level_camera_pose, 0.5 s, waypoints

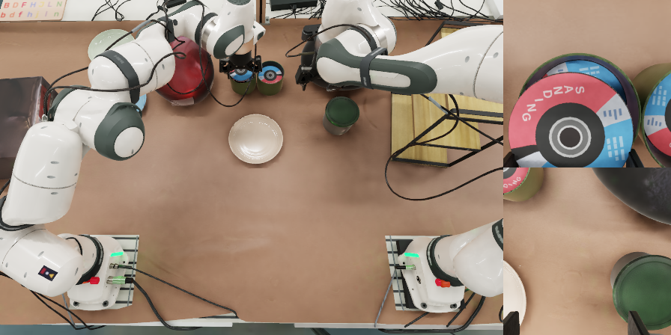R 195 819 546, 0 100 1, 99 0 12, 89. L -54 942 674, -2 100 3, 100 2 1, 87. Camera 1038, -2 95 32, 100 2 0
R549705387500600501599500512089 L487735419498600503600502501087

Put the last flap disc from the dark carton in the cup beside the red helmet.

R549705387500600501599500511089 L488738421500600503600500502071
